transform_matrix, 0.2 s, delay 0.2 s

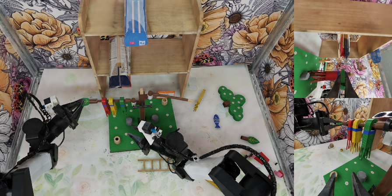R 327 55 151, 50 86 -6, 87 -50 1, 30. L 416 246 217, 77 -63 4, 0 6 100, 6. Camera -8 14 926, 53 -2 -85, -2 -100 1
right matrix: 0.025 0.866 0.499 0.327 0.059 -0.499 0.864 0.055 0.998 0.008 -0.064 0.151; gripper: 0.030
left matrix: 0.633 0.002 0.774 0.416 0.772 0.064 -0.632 0.246 -0.051 0.998 0.039 0.217; gripper: 0.006

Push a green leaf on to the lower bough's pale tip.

left matrix: 0.650 0.003 0.760 0.410 0.758 0.069 -0.649 0.242 -0.054 0.998 0.042 0.213; gripper: 0.002
